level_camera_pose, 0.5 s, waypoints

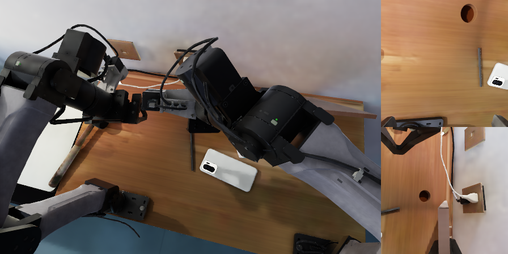R -48 431 215, -44 72 53, 16 -52 84, 9. L -215 506 213, 21 97 10, 97 -20 -11, 92. Camera 712, -10 94 33, 99 11 0
R488608304456572553516448584009 L446627303521597510597480489092

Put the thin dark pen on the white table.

R485600319436569533515469594006 L454634293530595495595470498092
